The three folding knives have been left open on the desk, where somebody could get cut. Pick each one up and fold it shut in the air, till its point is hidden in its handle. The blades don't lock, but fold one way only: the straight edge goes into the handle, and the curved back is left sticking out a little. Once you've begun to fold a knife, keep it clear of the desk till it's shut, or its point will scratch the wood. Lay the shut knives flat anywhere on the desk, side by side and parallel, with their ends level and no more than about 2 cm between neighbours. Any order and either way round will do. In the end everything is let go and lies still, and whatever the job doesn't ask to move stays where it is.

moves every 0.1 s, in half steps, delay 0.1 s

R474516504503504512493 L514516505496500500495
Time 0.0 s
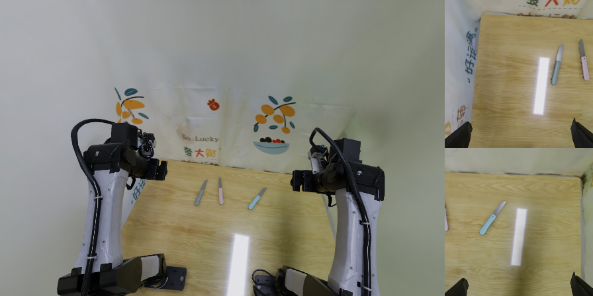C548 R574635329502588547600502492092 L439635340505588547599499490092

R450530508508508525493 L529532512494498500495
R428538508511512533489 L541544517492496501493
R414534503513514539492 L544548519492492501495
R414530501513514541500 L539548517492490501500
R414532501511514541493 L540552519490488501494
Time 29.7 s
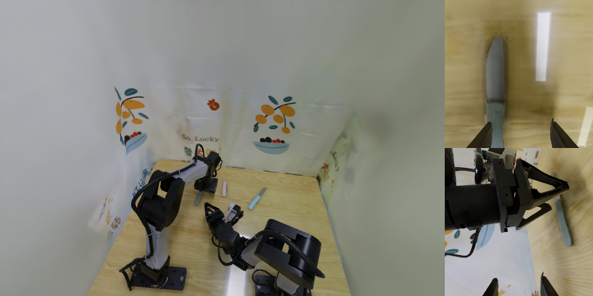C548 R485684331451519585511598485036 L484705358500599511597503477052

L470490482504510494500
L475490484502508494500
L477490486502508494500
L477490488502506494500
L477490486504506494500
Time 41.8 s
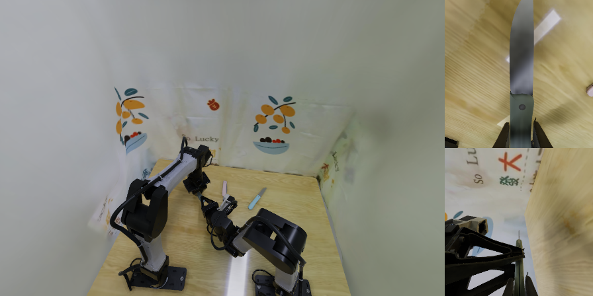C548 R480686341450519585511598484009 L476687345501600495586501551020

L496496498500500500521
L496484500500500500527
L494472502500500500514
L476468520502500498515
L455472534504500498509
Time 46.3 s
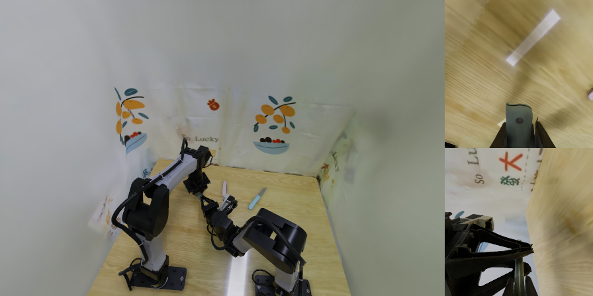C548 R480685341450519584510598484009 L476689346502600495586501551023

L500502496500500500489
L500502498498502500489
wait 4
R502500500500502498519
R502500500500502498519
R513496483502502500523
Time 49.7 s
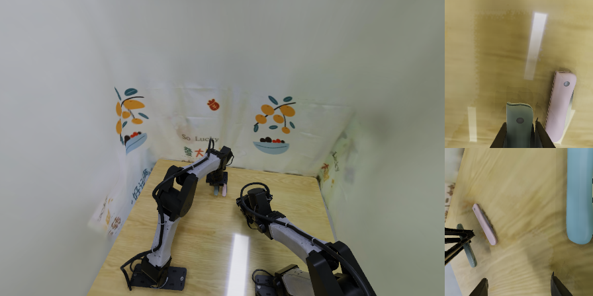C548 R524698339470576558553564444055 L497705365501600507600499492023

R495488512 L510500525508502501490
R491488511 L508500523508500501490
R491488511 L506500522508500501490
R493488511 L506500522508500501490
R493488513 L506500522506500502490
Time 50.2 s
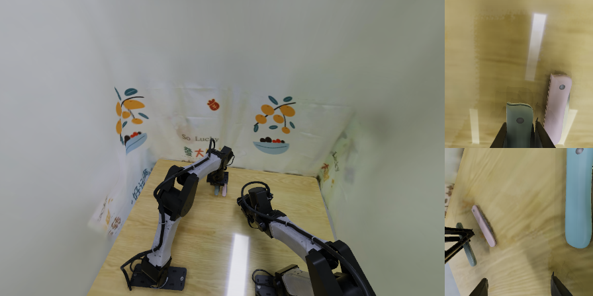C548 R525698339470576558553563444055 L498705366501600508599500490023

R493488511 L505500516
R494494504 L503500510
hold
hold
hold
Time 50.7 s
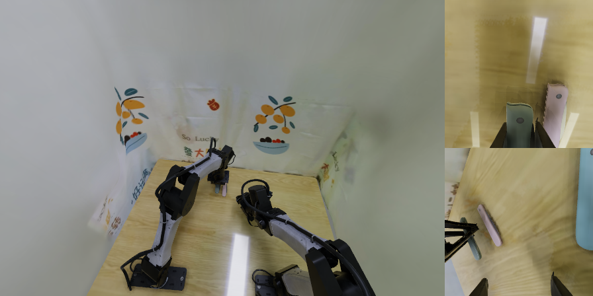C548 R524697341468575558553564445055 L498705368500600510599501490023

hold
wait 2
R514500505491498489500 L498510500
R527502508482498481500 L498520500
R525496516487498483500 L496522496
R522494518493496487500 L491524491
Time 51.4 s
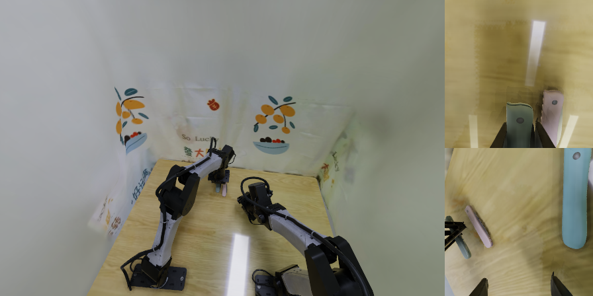C548 R526698340472582550557556440055 L499706370502599512599500490023

R521500514493496487500 L489524487
R523504510493496487500 L489524485494500502490
R521504510493498487500 L487526483494500502490
R521502510495498488500 L487524483494500502490
R523502512495498486500 L487522483492500503490
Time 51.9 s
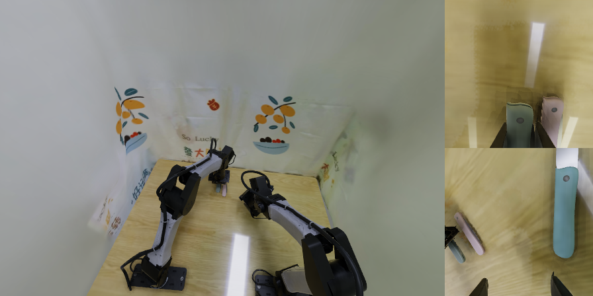C548 R530698342477587543563547438055 L499707370502599513599499490023

R521502508495500488500 L487520485494500502490
R515502507499500490500 L489520485494500502490
R512500505502502494500 L487518485494500502490
R510502505 L487516483492498503490
R510502505 L487516483492498503490
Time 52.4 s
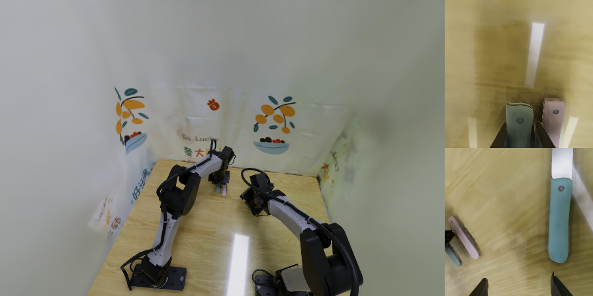C548 R531698343480589540565543437055 L499708370502599513599499489023

R508500503 L487516483492498503490
R506500504 L489514487494498502490
R504500504 L493508493
L496504496
L498502496
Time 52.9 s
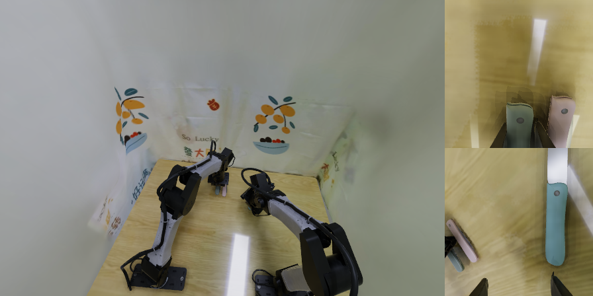C548 R532699343482590540565542437055 L498710369501599511599500489023

L498502496
hold
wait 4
R506492504496498496500 L500500498500500500514
R512486505489498491500 L500500498500500500507
R521488508485496483500
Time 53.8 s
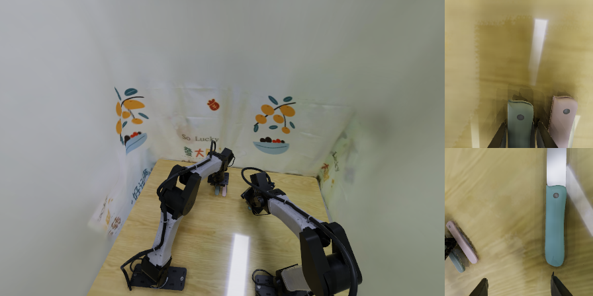C548 R533698343483591539566540436055 L498710369500599511599501490029

R525494512482494479500
R531504514480494476500 L502490506
R535510513478494476500 L507480509
R535520513478492476500 L507466511
R533524511480492476500 L512456519
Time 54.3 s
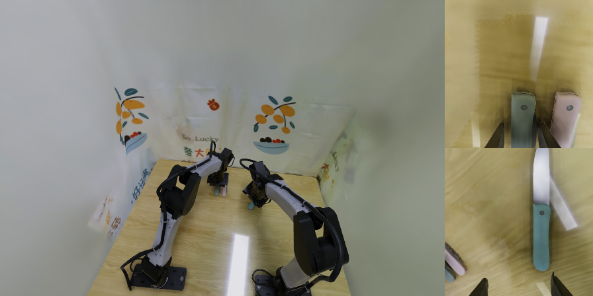C548 R538697346494597524571521433055 L497709367499600508599502490030

R527524508484492479500 L514452525508500495500
R522520504487494483500 L518454521509498493508
R520514500489496487500 L519458516509498491508
R518514499491498489500 L519456513511496489500
R516514499491498489500 L519452511511496489500
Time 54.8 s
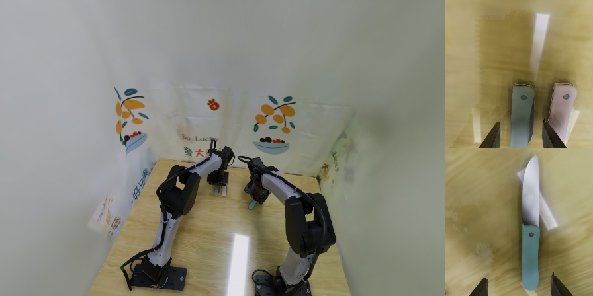C548 R542701349504599515575507434055 L497707367499600507600502490037

R514516497489498489500 L521448506513496487500
R514516497489496491500 L520444504513496487500
R512512495491498493500 L523444508515496487500
R509506493494498495500 L521448510513498489500
R505504494 L519454511513500491500
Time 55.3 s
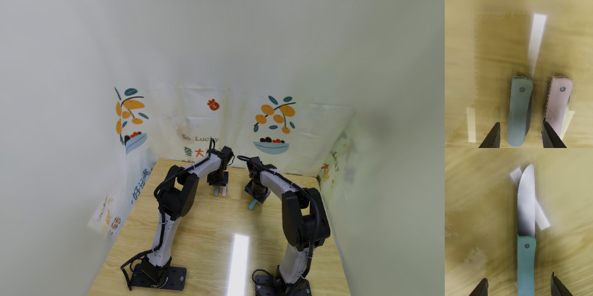C548 R544704350508599511576501434055 L498705366501600507600499493037

R505504494 L519456511511500491500
R503504492 L519456513511502493500
R503504490 L519456514513502493500
R504504494 L517460515511502493500
R502502496 L513468515509500493500
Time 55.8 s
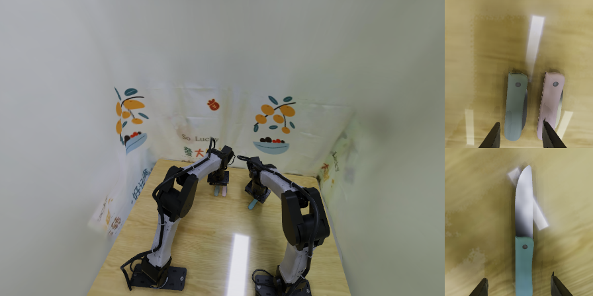C548 R544704349509599510576499435055 L499703366503600509600498493037

L509482513506500496500
L505492508
L502496506
hold
hold
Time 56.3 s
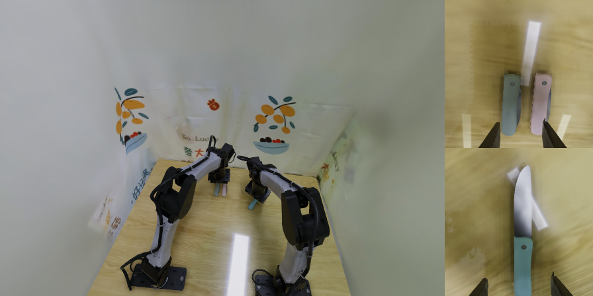C548 R545704349510599509576499435055 L500700367505599512600496493037

hold
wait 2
R502518494 L509500485503494492500
R503530490500496500500 L516496475507490483500
R505536484 L511496461503488484500
R506536479496496498500 L510500455499488486500
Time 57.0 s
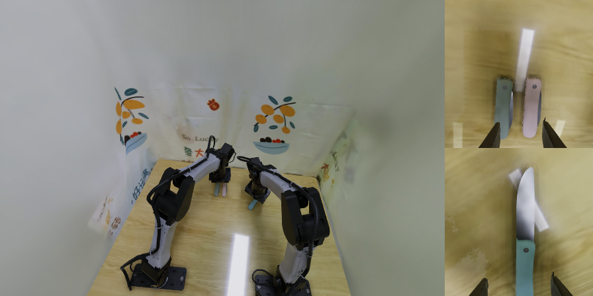C548 R545705350509599511576500435055 L503698368511598518599489495037

R505530484 L509508459497490488500
R505526486 L505514459495490490500
R505524486 L503514464495492490500
R505524488 L503512466495492492500
R505524488 L503510466495492492500
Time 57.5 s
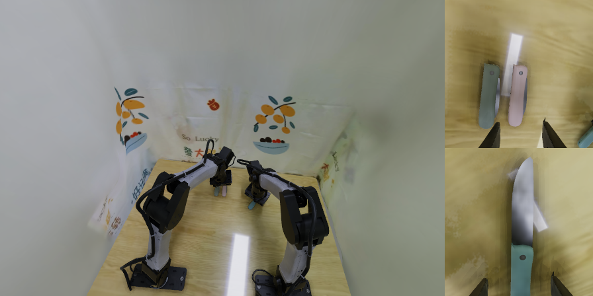C548 R545709349510599511577499437055 L505696363520595523598480500037

R505524488 L503512466497492492500
R505520488 L500514470496494496500
R503516488 L496516474494496498500
R503512488 L494518480494498500500
R503512488 L492518481494500502500
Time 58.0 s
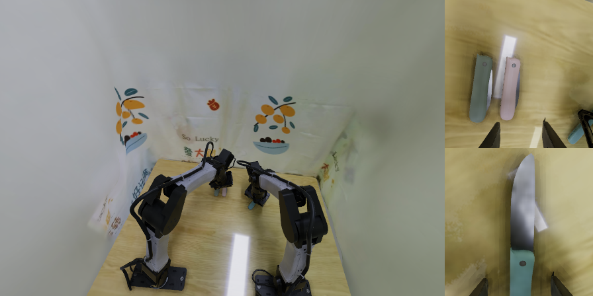C548 R545710349510599510577499437055 L507695361524594525597474503037

R503512488 L493516483494500502500
R503512488 L493516483494500502500
R503510488 L495514486
R503510488 L497508490
R503510488 L500504494
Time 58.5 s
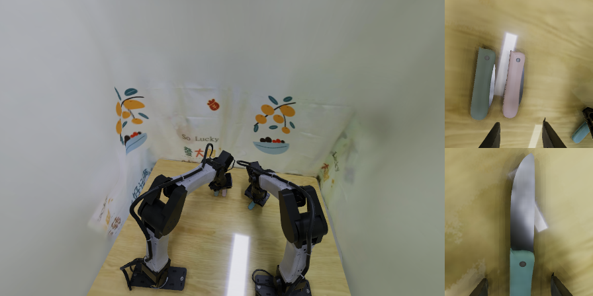C548 R545711349510599511577499437055 L506697359524594523597475504037

R503510488
R503510488
R503510488
R503510488
R503510488
R502502498
R500494506
R500494506496502500460
R499494510500502500460
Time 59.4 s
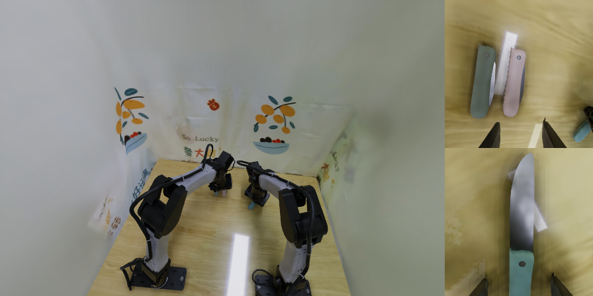C548 R545711348510599509577498437044 L506698359524595522597475504037

R497494512502500502476
R497494510502500502489
R499494508500500502490
R499494508500500502490
R497480510 L504498494502496494500
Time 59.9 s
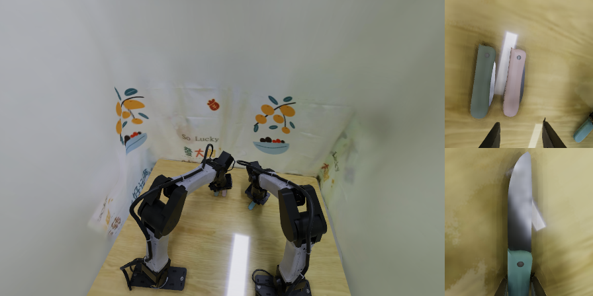C548 R545711348510599508577497437020 L506698359524595522597475504037

R497468508 L509494487505492488500
R495456506 L516490479508486477500
R493448507 L520486472508484471500
R488442505504500506490 L521488464505480467500
R486436505507500507490 L523490460505478463500
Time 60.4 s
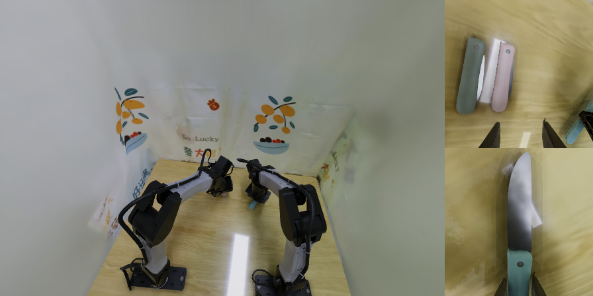C548 R546708348511599505577494437020 L509696356532590530593464506037

R482434505509500509490 L523492456505476461500
R480436504509500511490 L522492454505474459500
R478442502507500511490 L520492454503474460500
R476446500505500512490 L518494454503472460500
R476448498505500512490 L517496457501472462500
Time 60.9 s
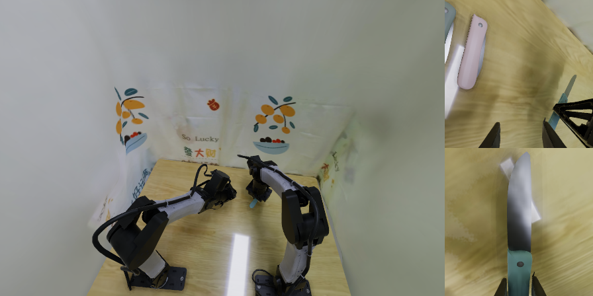C548 R545701346509600500577493437020 L516692347554571546575435511037

R476448498507500511490 L513498459501470462500
R476450496507502511490 L509498463503468462500
R474450496505502514490 L507498465503468462500
R472450496505502514490 L503500468503466464500
R472452496505502514490 L502500472503466466500
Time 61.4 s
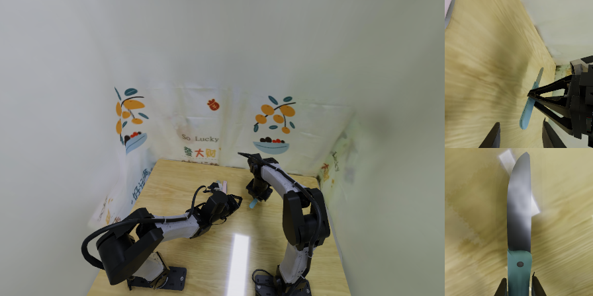C548 R543697343506600496577493437020 L522687336567547557549414514037

R474458498507502511490 L493506487498472478500
R474458500507502509490 L489514493499472482500
R474458498507502509490 L494514495501474484500
R472458498507500509490 L497520490499478486500
R474464498509500509490 L490526499498480494500
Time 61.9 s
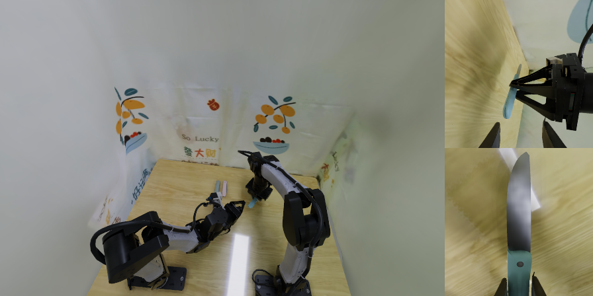C548 R542694342503600493577493437020 L525683330568529567527405514037

R476464500509500509490 L490524501498482494500
R476464500509502509490 L492520499500482494500
R476462498507502507490 L496522496500484494500
R476460498509502507490 L496522496500484494500
R476462500509500509490 L494522498500484494500
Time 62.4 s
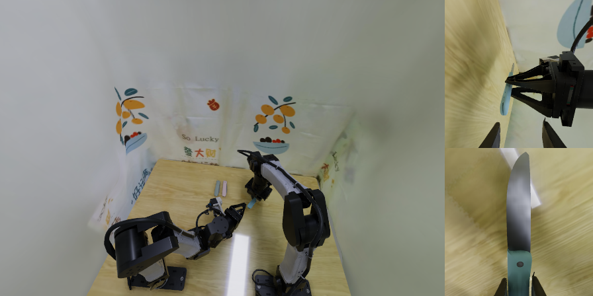C548 R540692341501600491577493437020 L526682327567520572515402514037

R478466500509500507490 L492524503500486500500
R480468502509500507490 L491526507498490504500
R480468502509500507490 L491524509498492506500
R482470501509500507490 L493522507498494506500
R482470503511500507490 L493524507499494508500
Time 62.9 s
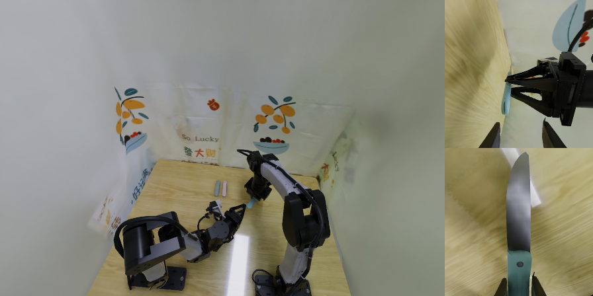C548 R540691340500600491577494437020 L526682326565517574510401514037

R486474503508500505490 L495524506499494508500
R490484503506502504490 L496518504498496506500
R496496500 L498508502
hold
hold
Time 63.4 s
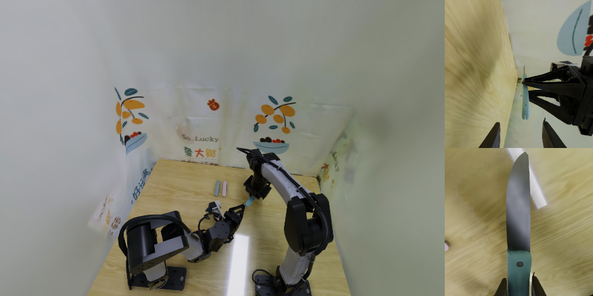C548 R538688341498600496577499436020 L525685327562519576513402515037

hold
hold
hold
R502502496
R502502496
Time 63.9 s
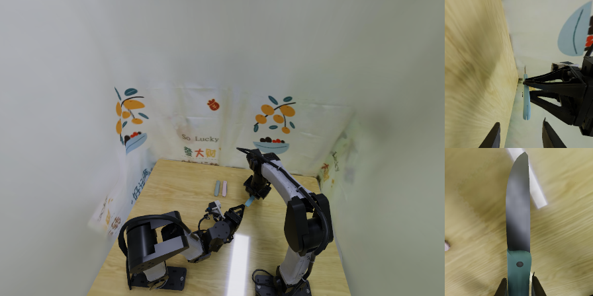C548 R537688341497600496577499436020 L525685327562520576513402515037

R502502496
R502504496
R502504496
R502504496 L507496507504500500500
R502504496 L513492513506498500500
R500504498 L522492524
R500502498 L527488532506498498500
L525490534
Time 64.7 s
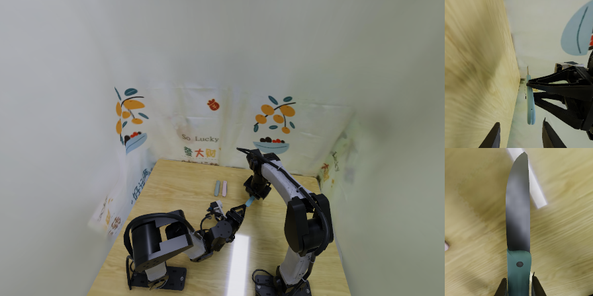C548 R538688341497600495577499436020 L527686328562521576514402515037

L519492531
L514490529
L514490525
L514490525
L514492525
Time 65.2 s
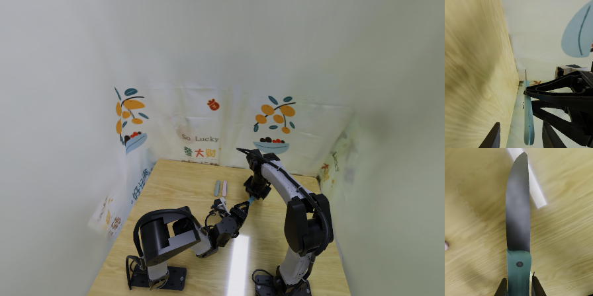C548 R537688341498600495577499436020 L530686332561520577514402514037

L512494525
L510492521
L505492516
L503490514
L503492514504500498490
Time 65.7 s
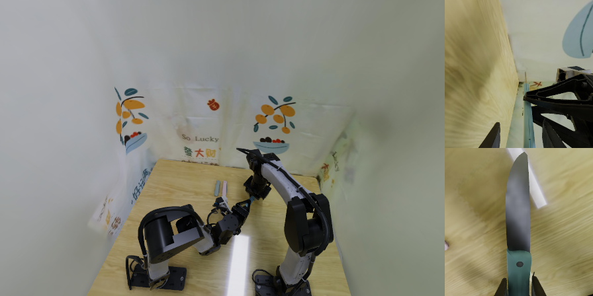C548 R537688341498600495577499436020 L532687334561520577514402514037

L501492514504500500490
L501490514504500498495
L501490510
L502492504
hold
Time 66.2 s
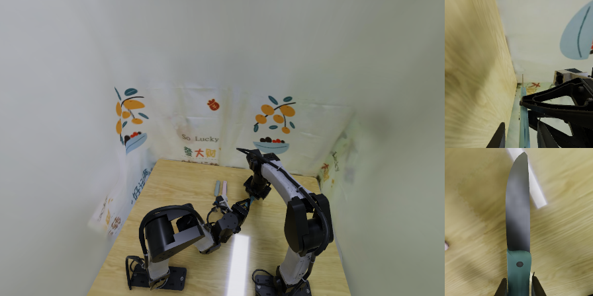C548 R537688341498600495577499436020 L532686335561518577513402513028

hold
hold
L500500502500500500472
L500500500500500500472
L500502500500500502492
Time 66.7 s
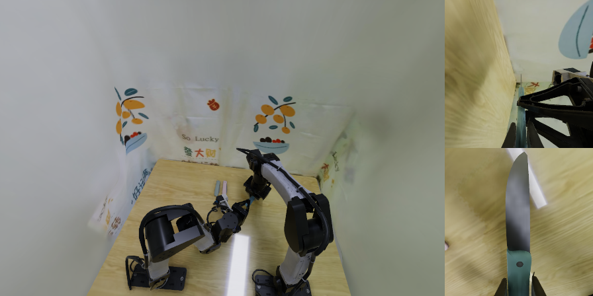C548 R537688341498600495577499436020 L532686335562518577513402513009

L500502500500500500492
L500502500500500500492
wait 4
R500498502500500500521
R498494502500500500521
R498482506500500500528
R501468508500500500515
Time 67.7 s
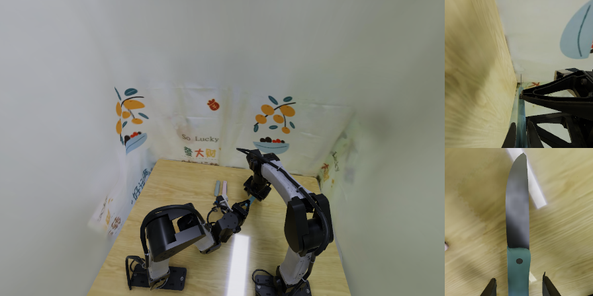C548 R538688340498600494577498436043 L532686335562518577513402513009

R501462540504500502515
R504466570506500502508 L500496500
R499488588
R495510593 L498496500
R495516587
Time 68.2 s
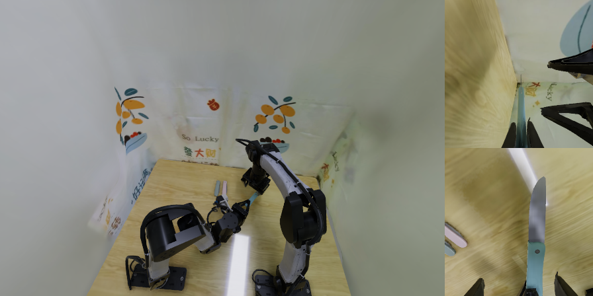C548 R536682348498600495577499436062 L532686335562518577513402513009

R497528585
R499540582
R503536558
R506542530
R507542515
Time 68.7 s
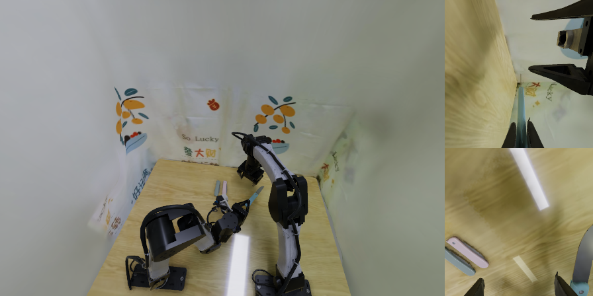C548 R533687361498600494577498436062 L532686336562518577513402513009

R507540509
R510538497
R524526494
R535520489
R553512480
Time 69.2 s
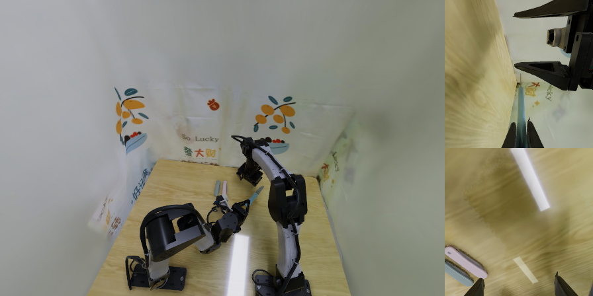C548 R533692362498600495577499436062 L532686336562518577513402513009

R562498475
R555484465506498502500
R547480458506496500500
R530482449 L496502502
R518486446
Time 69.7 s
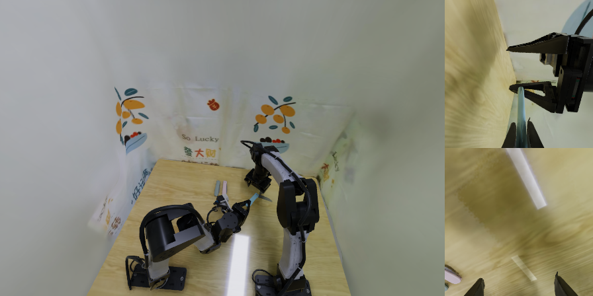C548 R542694353498600493576497436062 L533686335563518576513402513009

R504484450
R493484458
R490484471
R480488482
R481490487
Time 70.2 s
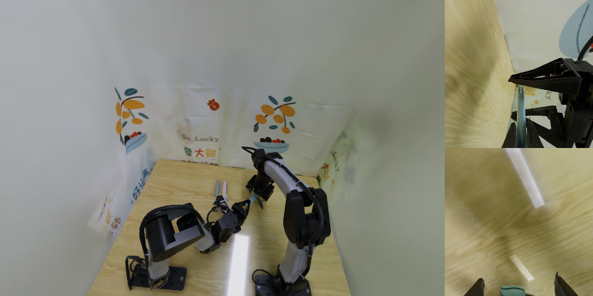C548 R542692344498600493577497437062 L533686335562518576513402513009

R483492491
R485492491
R487492491
R487492491
R492492495
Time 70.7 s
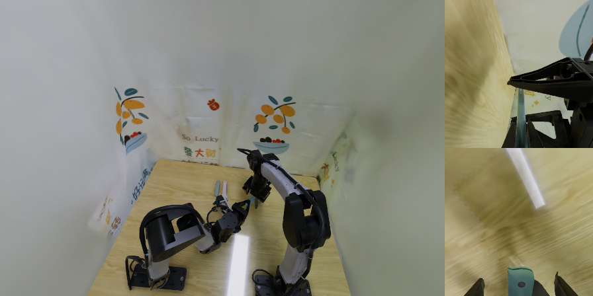C548 R538691342498600494578498437062 L532686335562518576513402513009

R498494494502502500477
R501494492502502500477
R503494492500502500489
R502494496
R502496500
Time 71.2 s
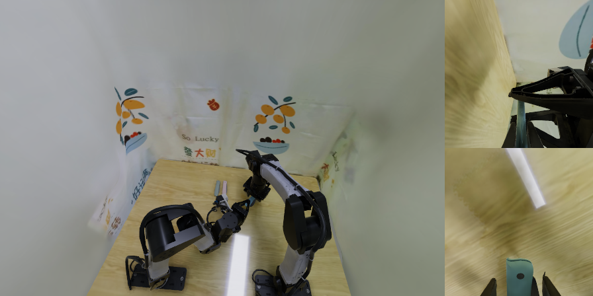C548 R538690341498600494577498436039 L532686336562518577513402513009

R502496500
R502496500
R502496500
R502496500502500502473
R502496500502500502473
R500498500500500502488
R500498498500500502490
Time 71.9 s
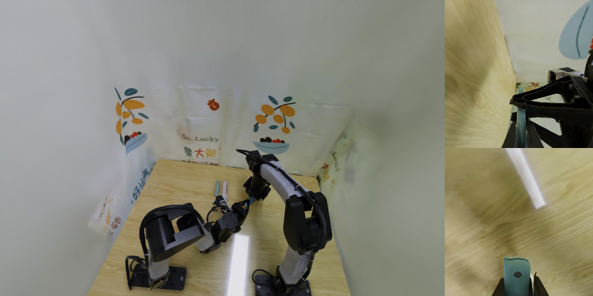C548 R538690341499600494577498436023 L532686336562518577513402513009

R500498500500500502490
R500498500500500502490
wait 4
L500500498500500502518
L500500498500500502518
L487498483500500500523
L475492470500500500511
R509508507 L462484455500498500505
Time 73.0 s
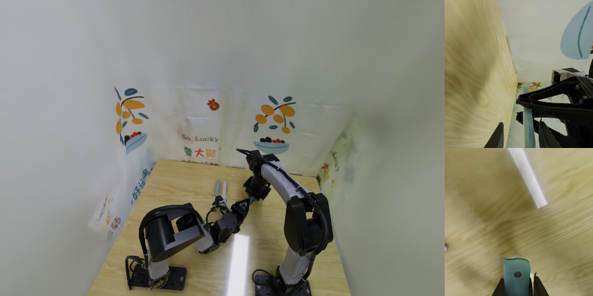C548 R537689341497600495577499436023 L531687335561519577514402513033

R513508515 L457472443
R505516532502492496490 L460478451
R494526547504484496490 L465484463500496496500
R475536564507472493490 L474490476
R464542573509464493490 L480492482
